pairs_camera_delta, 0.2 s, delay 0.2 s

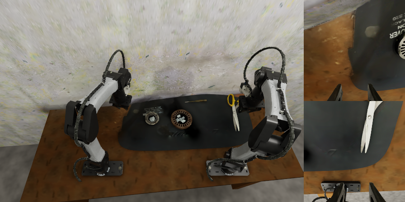R 451 49 858, 1 55 83, 100 0 -1, 37. L -154 37 944, 2 54 84, 97 18 -14, 37. Camera 929, -2 -55 -84

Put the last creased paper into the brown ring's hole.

R: position x=+0 y=+0 z=+0 rotation rx=+0.0 ry=+0.0 rz=+0.0 grip=+1 | L: position x=-36 y=-1 z=-19 rotation rx=-0.6 ry=-1.6 rz=-2.5 grip=+1
